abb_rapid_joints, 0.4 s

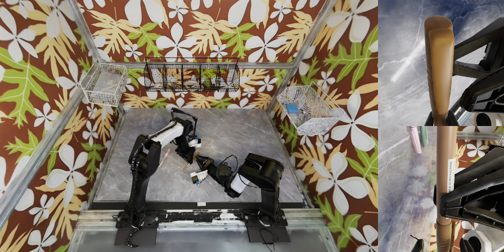R joints 52 112 22 82 10 -90, 281 5 94, 74 65 -15, 10 12 99, 30. L joints -31 121 97 -79 30 15, 262 54 98, -41 -32 -86, -57 -64 51, 10. Camera -119 67 884, 63 -1 -78, -1 -100 0
T_ROB_R: MoveAbsJ [51.8,112.3,22.5,81.8,10.1,-89.9], vmax, fine, tool0;
T_ROB_R: g_MoveTo 29.7;
T_ROB_L: MoveAbsJ [-31.1,120.5,97.2,-79.5,29.8,15.5], vmax, fine, tool0;
T_ROB_L: g_MoveTo 10.3;

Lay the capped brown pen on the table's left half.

T_ROB_R: MoveAbsJ [51.0,89.1,14.9,58.1,9.7,-88.5], vmax, fine, tool0;
T_ROB_R: g_MoveTo 30.1;
T_ROB_L: MoveAbsJ [-31.2,116.3,91.9,-77.1,20.9,14.5], vmax, fine, tool0;
T_ROB_L: g_MoveTo 0.0;
